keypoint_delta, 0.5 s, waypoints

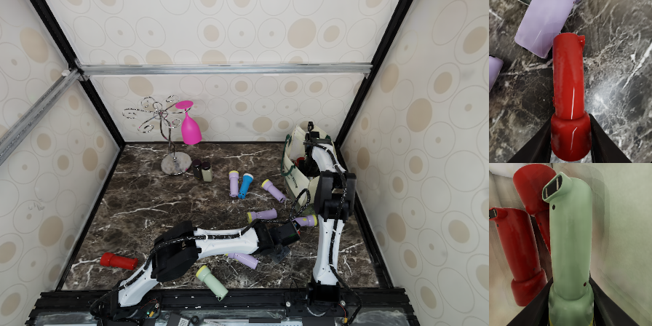R 297 827 610, 12 98 15, 98 -9 -20, 43. L 135 858 303, 32 91 25, 61 0 -79, 45. Camera 878, 1 77 64, 100 -1 0

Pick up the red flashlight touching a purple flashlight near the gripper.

R499504500486501499510499493 L491460500488500513508500487
